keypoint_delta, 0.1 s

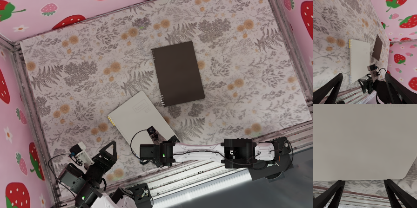R 42 1409 -37, 1 100 0, 81 0 59, 87. L -181 1248 -29, 29 61 74, 54 -74 40, 96. Camera 1422, 0 99 11, 100 0 0

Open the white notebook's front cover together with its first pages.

R487498516503500503495500499
